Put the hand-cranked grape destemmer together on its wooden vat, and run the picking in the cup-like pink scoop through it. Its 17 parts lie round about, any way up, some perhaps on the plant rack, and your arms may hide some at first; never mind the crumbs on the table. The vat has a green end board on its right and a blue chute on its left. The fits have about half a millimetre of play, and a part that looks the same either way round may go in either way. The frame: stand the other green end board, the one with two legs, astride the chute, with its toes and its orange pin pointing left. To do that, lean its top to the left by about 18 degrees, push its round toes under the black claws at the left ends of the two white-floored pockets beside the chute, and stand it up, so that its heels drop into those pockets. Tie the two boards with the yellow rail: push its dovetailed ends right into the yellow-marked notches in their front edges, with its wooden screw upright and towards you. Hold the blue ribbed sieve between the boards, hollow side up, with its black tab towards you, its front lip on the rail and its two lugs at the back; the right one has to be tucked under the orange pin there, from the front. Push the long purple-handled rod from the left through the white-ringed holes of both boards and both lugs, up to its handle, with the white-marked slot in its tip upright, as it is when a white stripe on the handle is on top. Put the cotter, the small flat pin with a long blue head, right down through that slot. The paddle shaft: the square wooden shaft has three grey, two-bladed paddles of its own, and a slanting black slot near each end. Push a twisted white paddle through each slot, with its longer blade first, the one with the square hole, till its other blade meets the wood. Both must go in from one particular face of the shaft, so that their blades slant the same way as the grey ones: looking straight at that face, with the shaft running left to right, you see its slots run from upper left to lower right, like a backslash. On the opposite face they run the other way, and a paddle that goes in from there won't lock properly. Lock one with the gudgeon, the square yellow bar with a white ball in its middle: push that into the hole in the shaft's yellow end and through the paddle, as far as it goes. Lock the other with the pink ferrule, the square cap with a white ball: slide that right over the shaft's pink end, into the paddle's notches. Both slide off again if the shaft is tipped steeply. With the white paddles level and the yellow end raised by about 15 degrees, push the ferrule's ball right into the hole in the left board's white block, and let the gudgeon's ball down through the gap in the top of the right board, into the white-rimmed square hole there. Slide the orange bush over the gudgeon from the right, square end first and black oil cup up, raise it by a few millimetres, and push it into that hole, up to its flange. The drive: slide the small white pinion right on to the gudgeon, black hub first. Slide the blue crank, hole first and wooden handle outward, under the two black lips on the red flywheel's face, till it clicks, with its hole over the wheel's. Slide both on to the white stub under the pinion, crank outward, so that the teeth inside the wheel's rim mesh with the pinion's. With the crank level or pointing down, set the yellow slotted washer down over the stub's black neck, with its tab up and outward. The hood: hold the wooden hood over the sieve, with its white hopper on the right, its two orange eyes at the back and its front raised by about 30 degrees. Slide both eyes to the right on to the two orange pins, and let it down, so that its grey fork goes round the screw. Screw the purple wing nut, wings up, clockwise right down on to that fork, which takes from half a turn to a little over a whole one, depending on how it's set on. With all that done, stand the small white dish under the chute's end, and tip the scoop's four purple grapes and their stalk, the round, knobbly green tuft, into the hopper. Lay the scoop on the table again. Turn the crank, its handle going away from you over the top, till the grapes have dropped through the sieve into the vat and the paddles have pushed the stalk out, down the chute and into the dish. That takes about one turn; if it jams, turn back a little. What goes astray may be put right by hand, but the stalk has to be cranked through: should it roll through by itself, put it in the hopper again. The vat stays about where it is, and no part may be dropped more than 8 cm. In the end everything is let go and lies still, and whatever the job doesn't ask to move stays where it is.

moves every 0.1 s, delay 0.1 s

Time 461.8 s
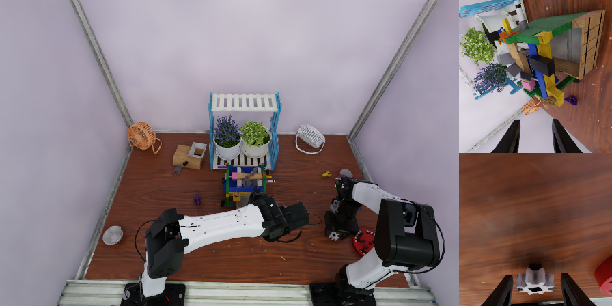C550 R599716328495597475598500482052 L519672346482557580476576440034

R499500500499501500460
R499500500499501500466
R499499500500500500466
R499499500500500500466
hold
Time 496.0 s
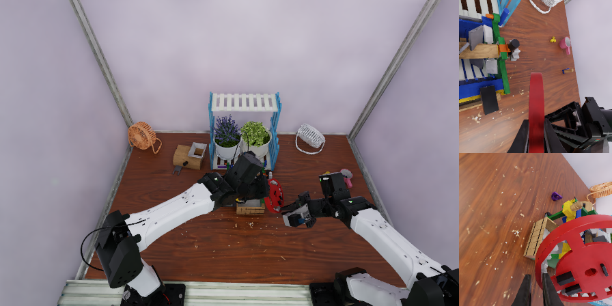C550 R543681339422560519472440575013 L530664353560568541579441483015

R528479497492508500500
R522490499482514500500
R518504502473522499500
R519511508467529498500
R523514513466535497500
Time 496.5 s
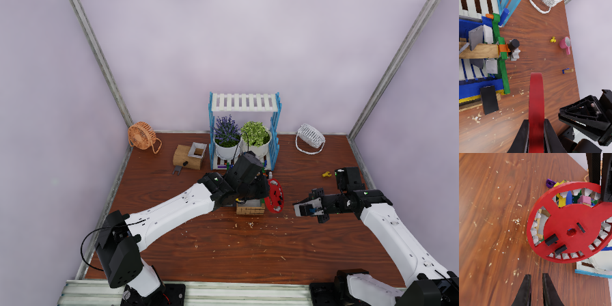C550 R553677342426564522485453587013 L530664353560568541579441483015

R525514516467538496500
R527514516468541496505
R528514517469542496505
R529514517470543497505
R530514516471544497500
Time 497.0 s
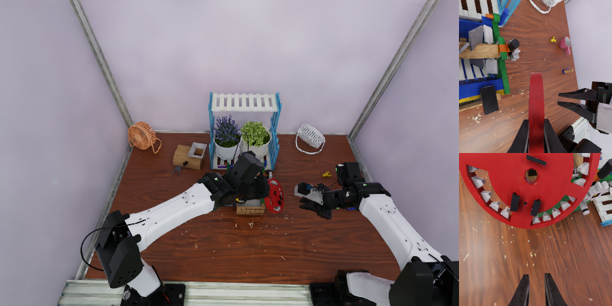C550 R562683348439576525527490596018 L530664353560568541579441483015

R531513515473545496500
R532512514474546496500
R533511514476546496500
R534511513477547496500
R534511512478548496505
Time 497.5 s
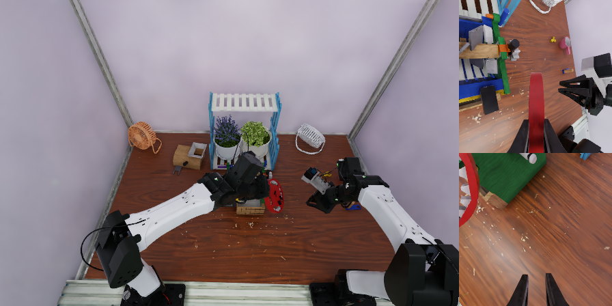C550 R573690353456586525572516568019 L530664353560568541579441483015

R534510511480548495505
R535510510482548495500
R536509510483549494500
R537509509485549494500
R537508509486550493500
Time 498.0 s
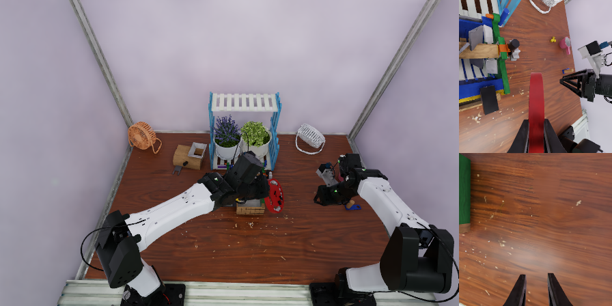C550 R583694355472593523595524519024 L530664353560568541579441483015

R538507507488550493505
R539507506489550492505
R540506505491550491500
R540506504492550490500
R540505504493550489500
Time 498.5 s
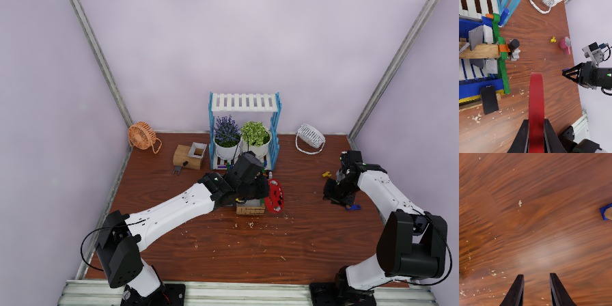C550 R596699357492598517588515454028 L530664353560568541579441483015

R540504503494550489500
R540503502496550488505
R541503500497550487500
R540502499498548486500
R540501499499546485500
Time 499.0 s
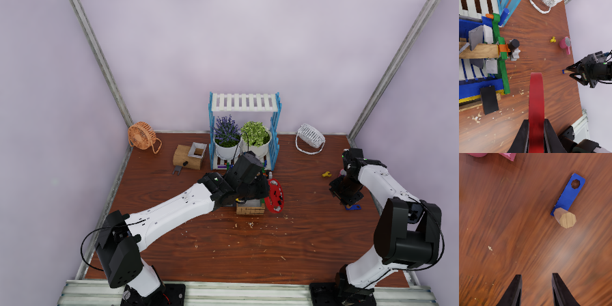C550 R606701358508599511553505415033 L530664353560568541579441483015

R533499497500537487500
R527498497500529488500
R520496496499518491500
R515496497498511492500
R513497497498506493500
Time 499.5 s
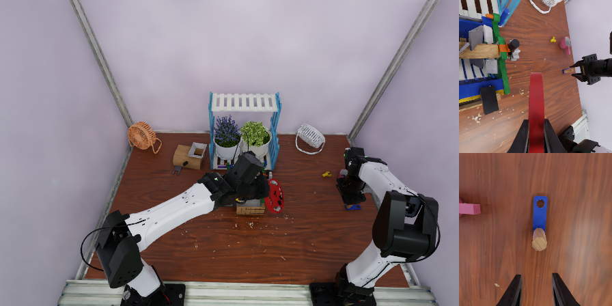C550 R613702358521598505512503401033 L530664353560568541579441483015

R511497497498504494500
R511497497497502494500
R510497497497502495500
R509498498498501496500
R506499498498501497500
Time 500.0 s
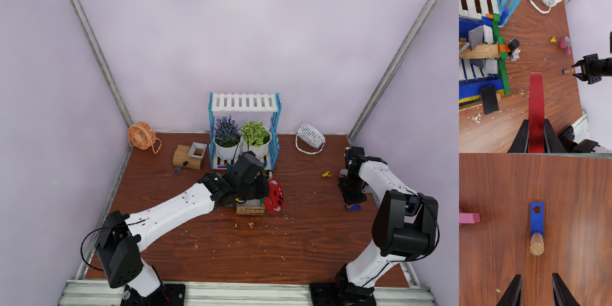C550 R615702358524597503508501400033 L530664353560568541579441483015

R503499498
hold
hold
hold
hold
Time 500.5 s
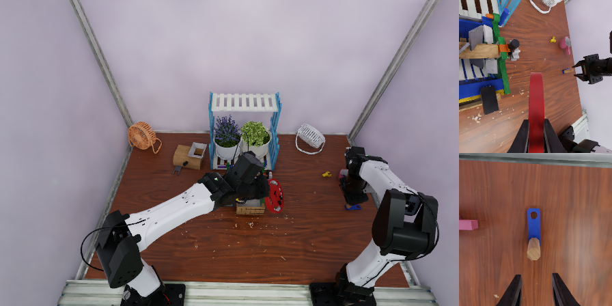C550 R617701357527596502508499400033 L530664353560568541579441483015

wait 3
R500503501
R500506502500500502500
R501509502
R501508503
R501509503
R501510502
R501512501
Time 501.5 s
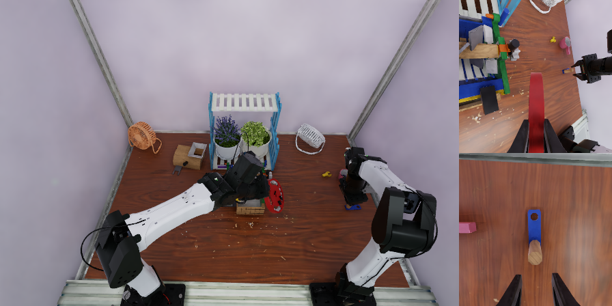C550 R617703358527596501507499400033 L530664353560568541579441483015

R501514499
R500516498500499503500
R500516498500498503500
R500516498500498503500
R499514499500498503500
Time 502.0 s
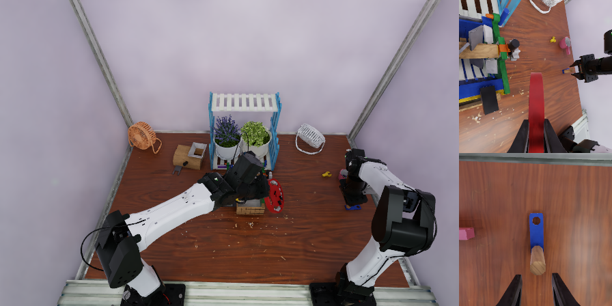C550 R619706358527596502506500400033 L530664353560568541579441483015

R499514499500498503500
R499514499500499503500
R499516498
R499516497
R499516497499498503500
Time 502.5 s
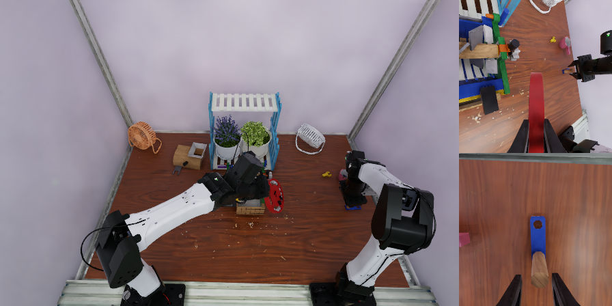C550 R620709358527596502506500400033 L530664353560568541579441483015

R499516498499498502500
R498514498
R498515497
R499514497
R500515497
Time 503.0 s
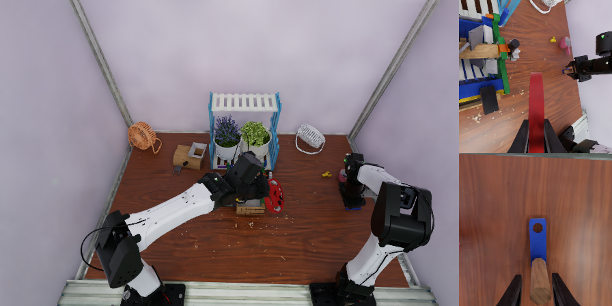C550 R620712358526596502507500400033 L530664353560568541579441483015

R500514497
R500513497
R499512497
R499511497
R498509496
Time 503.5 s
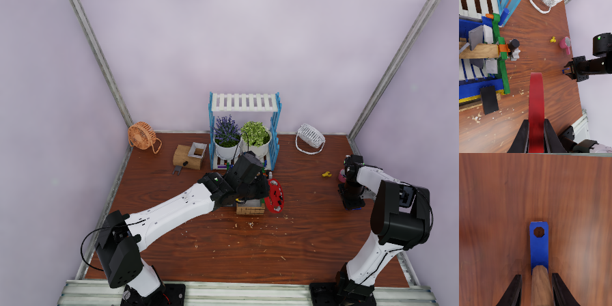C550 R621715359526596502507500400033 L530664353560568541579441483015

R498508496
R498507496
R498507496
R498507495
R497506496
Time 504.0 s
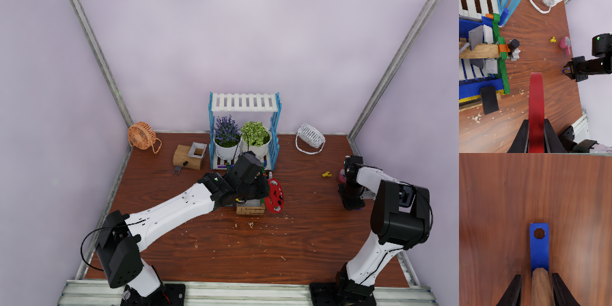C550 R621716358526596502507500400033 L530664353560568541579441483015

R498504498
R498502500
hold
hold
hold
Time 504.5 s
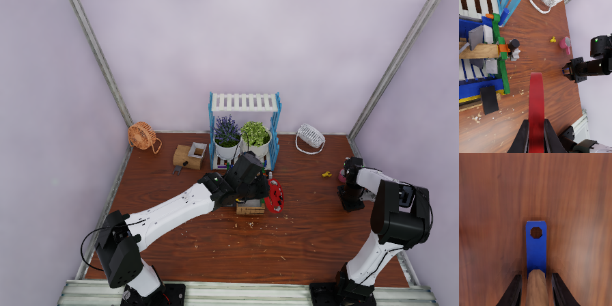C550 R620717358525597502508500400033 L530664353560568541579441483015

hold
R500500500500500500467
R500499500500500500467
R500500500500500500482
R500500500500500500482
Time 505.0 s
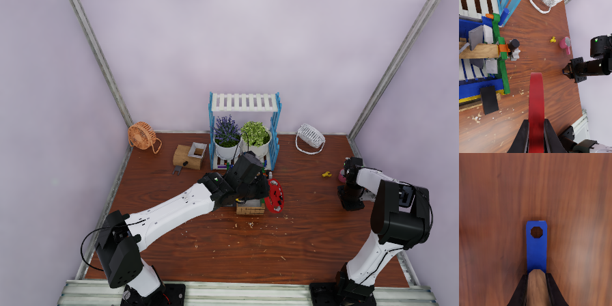C550 R620717358525597502508500400018 L530664353560568541579441483015

R500500500500500500482
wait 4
R500493500
R500486500
R495477499503495500490
R490468499506490500490
R480467498514478500490
R472473494518469500490
R464482493520461500490
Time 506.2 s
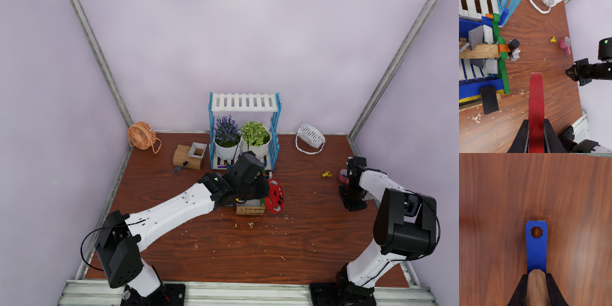C550 R618711355523597509519505402018 L530664353560568541579441483015

R464484501523458500490
R465482508526456500490
R465480510527456500490
R463478510528455500490
R461477509528454500490
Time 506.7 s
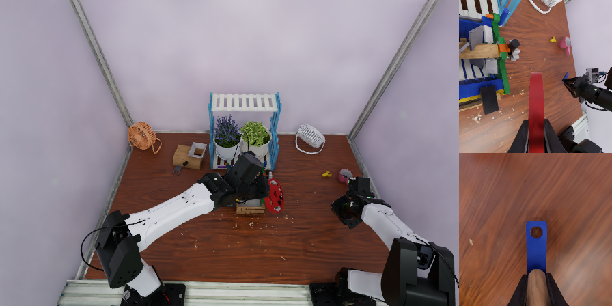C550 R606710348511593536557524421018 L530664353560568541579441483015

R460477507529453500490
R459476505529453500490
R459477503529453500490
R458476502530453500490
R457475500530452500490
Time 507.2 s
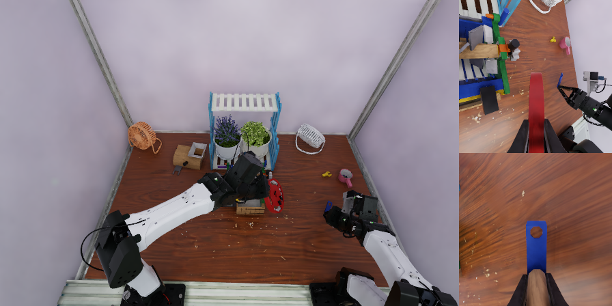C550 R593707345483580558586541469018 L530664353560568541579441483015

R456474498531452500490
R455473497531452501490
R455474494531452501490
R455475492531452502490
R455476489531452503490
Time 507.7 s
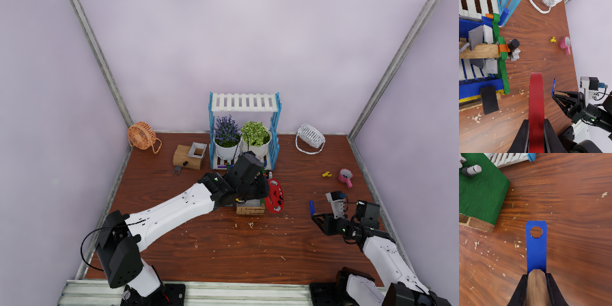C550 R578703343445561557584543534018 L530664353560568541579441483015

R455475487531452503490
R455473487532452504490
R457467492531457504490
R460466494528462505490
R467465500521474505490
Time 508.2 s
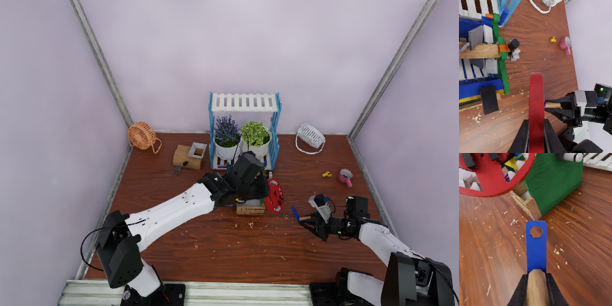C550 R564700339420549536554531579018 L530664353560568541579441483015

R474467504514485506490
R483473504509493505490
R490478504506496505490
R494481505505498505490
R495483504504498505490
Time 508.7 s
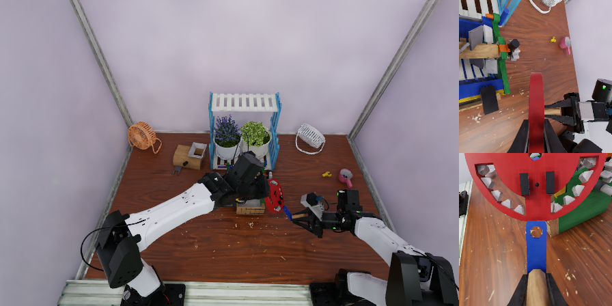C550 R555694339414544525536519592018 L530664353560568541579441483015

R495483504504498505490
R495484503504498505490
R495485503504498504490
R496489502503498503490
R498494501
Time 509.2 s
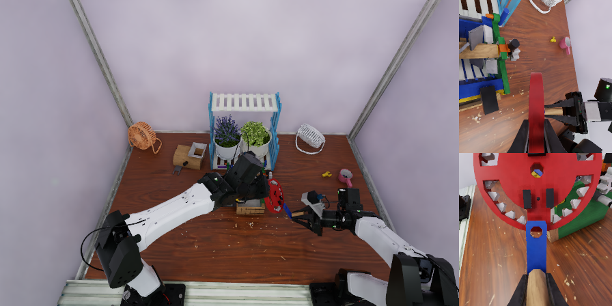C550 R554691340412540525534518592018 L530664353560568541579441483015

R499498500
hold
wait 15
R500502500
R500503501501501499490
R500503502
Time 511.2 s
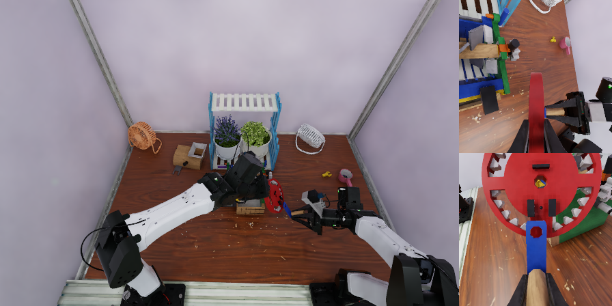C550 R554690340411539525533517593018 L530664353560568541579441483015

R501504503
R501503504502502499490
R501504504502502499490
R500505504
R500503505503502499490
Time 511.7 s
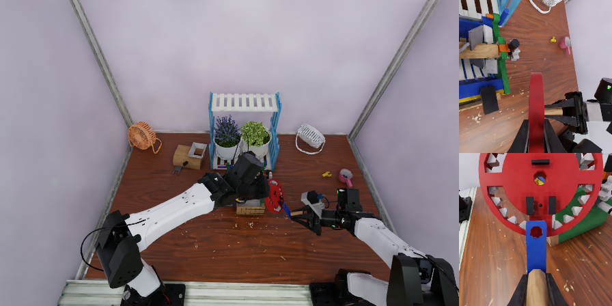C550 R554691340411538526533516593018 L530664353560568541579441483015

R500503505502502499490
R499503505
R499501505
R500501504
R501502503
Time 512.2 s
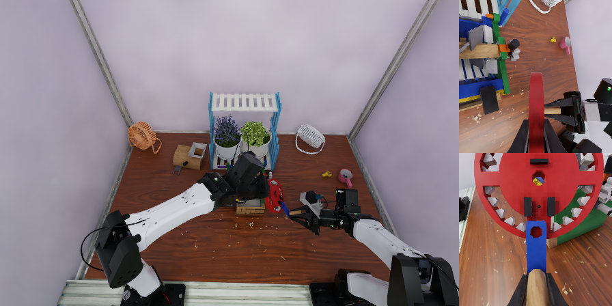C550 R553691341411538527534514593018 L530664353560568541579441483015

R501502502
R501502502
R501502501
R501502501
hold
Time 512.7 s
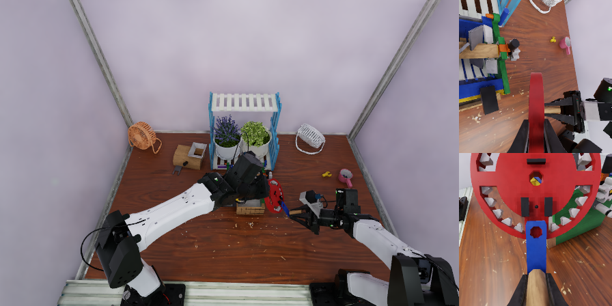C550 R553691342412538527535514593018 L530664353560568541579441483015

hold
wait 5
R500499500500499499490
R499499500
R499498500500500498490
R498497501500500497490
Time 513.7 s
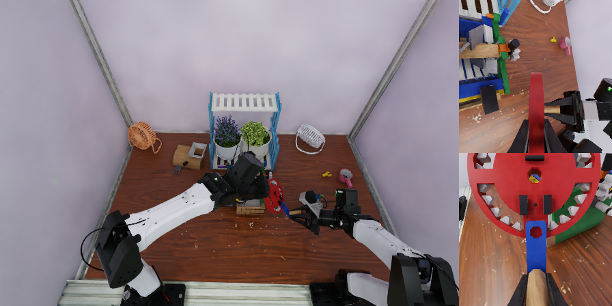C550 R553692342412539528535514593018 L530664353560569541579441483015

R498496502
R498494503 L501498501
R498493504 L501498502
R498492504 L502498501
R497491504 L502497501
